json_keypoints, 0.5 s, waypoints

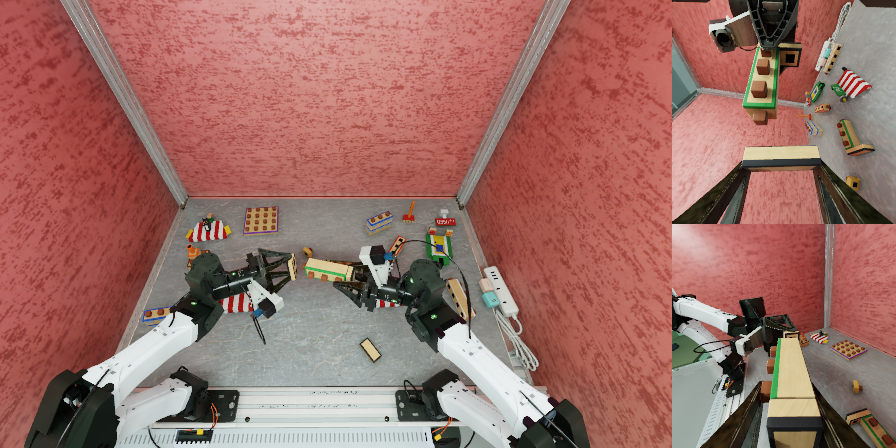R 213 -56 291, 27 96 -2, 95 -27 -16, 43. L 260 69 262, 37 -93 -3, -17 -3 -98, 63. Camera -122 -36 893, 63 -1 -77, -1 -100 1
{"right": {"points": [180.7, -171.9, 293.5, 183.6, -47.9, 295.7, 243.0, -64.9, 285.9]}, "left": {"points": [215.8, 180.9, 265.9, 252.6, 67.9, 221.3, 266.8, 70.7, 302.7]}}

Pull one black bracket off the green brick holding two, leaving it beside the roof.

{"right": {"points": [175.4, -178.2, 291.8, 180.5, -55.8, 293.1, 227.6, -67.6, 285.1]}, "left": {"points": [213.1, 185.0, 264.2, 244.0, 70.2, 225.7, 256.5, 71.7, 293.8]}}
